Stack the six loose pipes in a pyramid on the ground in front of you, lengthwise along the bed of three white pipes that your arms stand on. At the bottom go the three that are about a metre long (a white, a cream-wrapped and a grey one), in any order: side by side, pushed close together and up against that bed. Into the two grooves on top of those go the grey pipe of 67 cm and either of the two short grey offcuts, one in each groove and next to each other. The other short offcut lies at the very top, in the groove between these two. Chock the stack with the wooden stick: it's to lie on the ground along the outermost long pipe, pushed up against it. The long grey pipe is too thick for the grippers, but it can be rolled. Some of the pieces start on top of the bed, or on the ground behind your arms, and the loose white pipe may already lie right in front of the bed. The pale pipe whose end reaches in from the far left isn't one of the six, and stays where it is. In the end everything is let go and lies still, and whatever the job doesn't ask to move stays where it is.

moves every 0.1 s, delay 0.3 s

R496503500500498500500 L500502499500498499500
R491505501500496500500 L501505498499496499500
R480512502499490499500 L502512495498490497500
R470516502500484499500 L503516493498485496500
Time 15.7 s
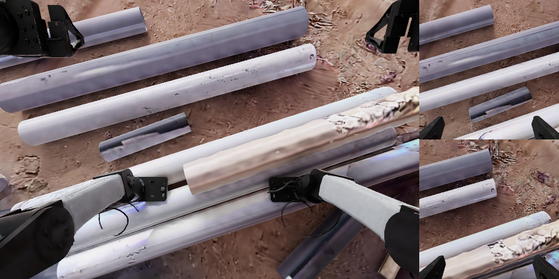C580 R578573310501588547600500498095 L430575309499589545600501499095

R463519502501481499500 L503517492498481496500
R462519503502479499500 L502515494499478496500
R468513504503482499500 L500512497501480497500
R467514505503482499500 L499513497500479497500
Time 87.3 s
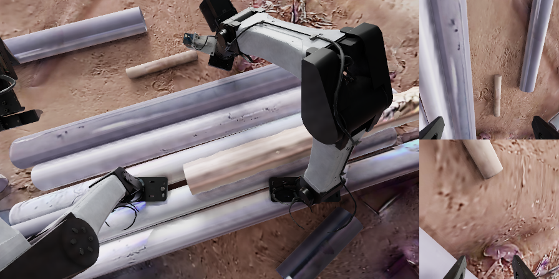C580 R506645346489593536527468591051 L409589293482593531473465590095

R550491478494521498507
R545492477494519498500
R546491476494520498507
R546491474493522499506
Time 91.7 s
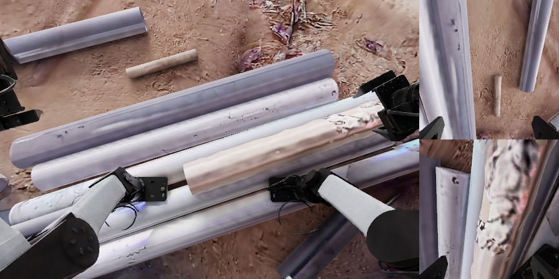C580 R594616288500599512544510411090 L409589293482593531473465590095

R494498481497508504500
R493500483496506504500
R493500484496504504500
R492501486496502504500
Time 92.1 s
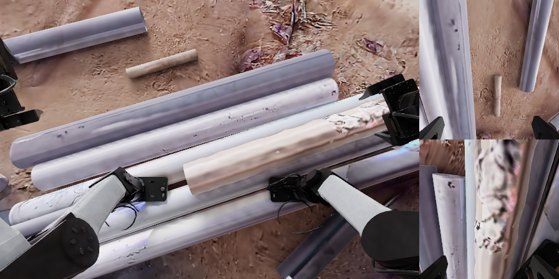C580 R595615286500599513535512407090 L409589293482593531473465590095

R492501486496502504500
R492501486496502503500
R492501487496502503500
R493501487496502503500
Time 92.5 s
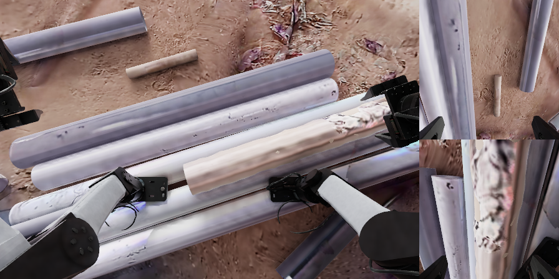C580 R596614285500599513532513406090 L409589293482593531473465590095

R493501487496501503500
R493501487496501503500
R493501487496501503500
R493501487496501503500
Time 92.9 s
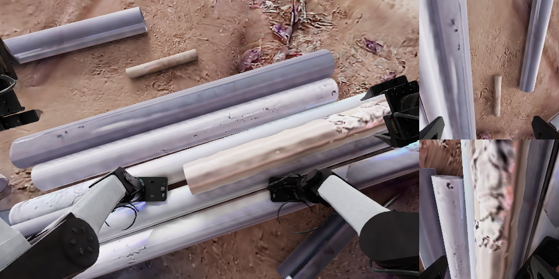C580 R596614285500599513531513406090 L409589293482593531473465590095

R493501487496501503500
R493501487496501503500
R493501488497501502500
R494501491497500502500
R496502494
R497503496
R498503497
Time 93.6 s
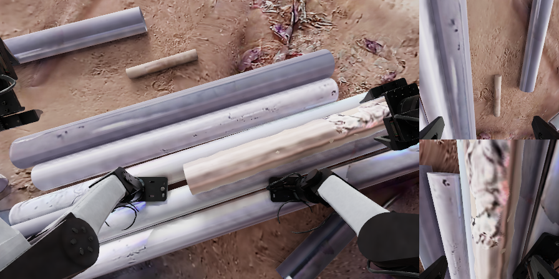C580 R594614283498599512531512406090 L409589293482593531473465590095

R499503497
R499503498
R499503498
R499503498
